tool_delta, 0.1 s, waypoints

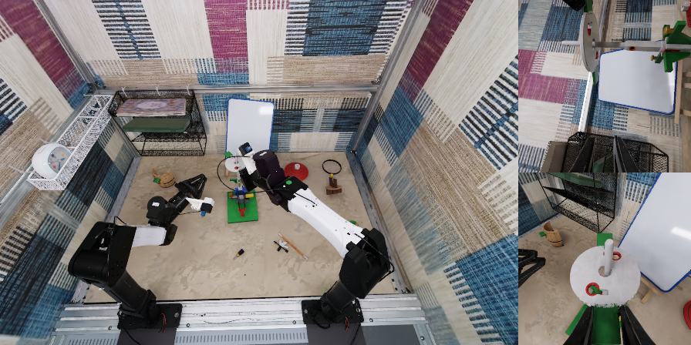R -57 623 509, -53 48 70, 79 -2 61, 23. L -218 674 512, 62 -18 77, 11 98 14, 19. Camera 902, -1 78 62, 100 1 0

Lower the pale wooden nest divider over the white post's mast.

R488502508500502501477 L500500500501500500501
